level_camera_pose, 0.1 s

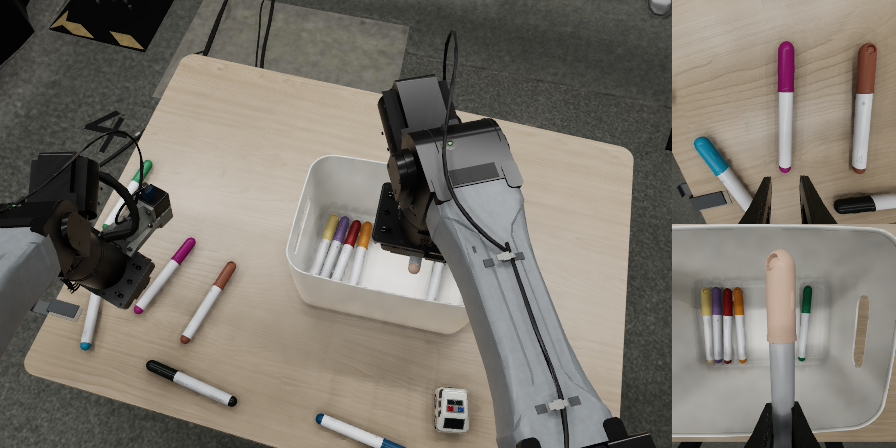R 97 617 296, 6 98 20, 98 -1 -22, 13. L -268 733 294, 11 97 20, 86 0 -50, 22. Camera 807, 0 89 46, 100 0 0
R524654324506598520598499478013 L433683324511597520586500450022

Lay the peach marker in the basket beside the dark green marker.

R525657324505598521597500478000 L434685325511597520586501449040
